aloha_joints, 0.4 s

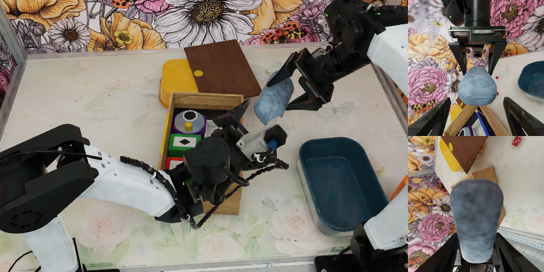R joints 9 86 85 -69 -39 47, 297 -148 250, 15 65 -74, -46 -62 -64, 61. L joints -71 95 42 55 -34 42, 238 -93 240, 80 -60 3, -45 -62 -64, 84. Camera -240 47 813, 61 -4 -79, -6 -100 0
[-1.239, 1.663, 0.737, 0.962, -0.592, 0.725, 0.91, 0.157, 1.504, 1.485, -1.213, -0.679, 0.821, 0.66]

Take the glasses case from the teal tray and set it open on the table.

[-1.197, 1.714, 0.796, 0.948, -0.531, 0.712, 0.92, 0.157, 1.504, 1.485, -1.214, -0.677, 0.820, 0.22]
